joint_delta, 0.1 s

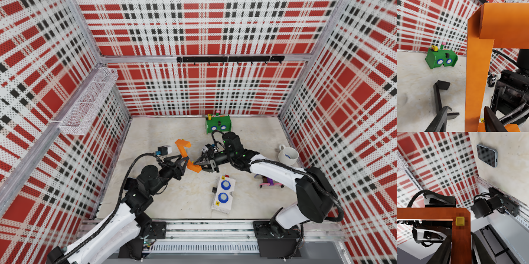R joints 39 89 57 2 -59 85, 219 59 232, -19 95 -26, -31 -31 -90, 21. L joints -36 37 24 6 1 -26, 242 121 257, 78 -61 -12, -51 -74 44, 45. Camera -122 51 885, 63 0 -77, 0 -100 0

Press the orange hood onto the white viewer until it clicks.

R500500500500500500487 L500496512508500500499
